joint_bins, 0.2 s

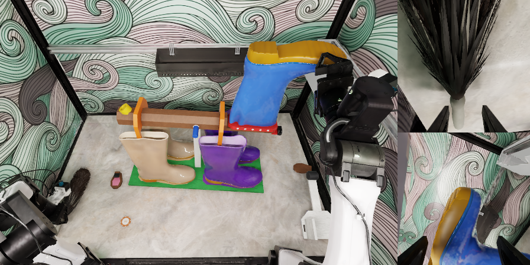R joints -10 70 103 -32 -4 70, 334 -355 558, 99 -11 3, -1 -33 -94, 86. L joints 46 89 51 -54 0 54, 165 474 37, -1 -3 -100, -13 -99 3, 41. Camera -127 -56 888, 64 1 -77, 0 -100 -1

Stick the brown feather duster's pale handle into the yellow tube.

128 128 128 128 128 128 238 127 132 123 138 127 128 108
